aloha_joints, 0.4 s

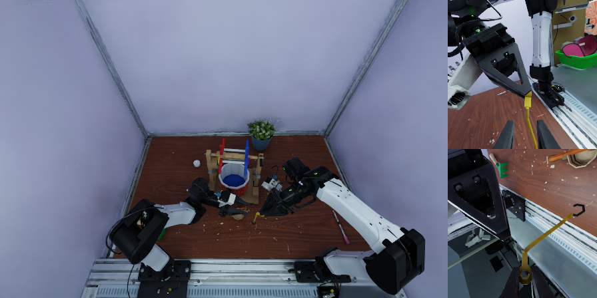R joints 27 77 67 -71 -55 27, 149 -74 228, -30 76 -58, -6 -62 -78, 16. L joints -36 91 32 62 73 9, 168 -13 218, -31 -95 2, -93 30 -20, 27. Camera -104 50 895, 64 3 -77, 1 -100 -3
[-0.630, 1.588, 0.551, 1.079, 1.267, 0.151, 0.29, 0.465, 1.349, 1.170, -1.234, -0.958, 0.475, 0.17]

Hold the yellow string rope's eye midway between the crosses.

[-0.640, 1.597, 0.544, 1.070, 1.261, 0.153, 0.28, 0.465, 1.349, 1.170, -1.234, -0.959, 0.473, 0.00]
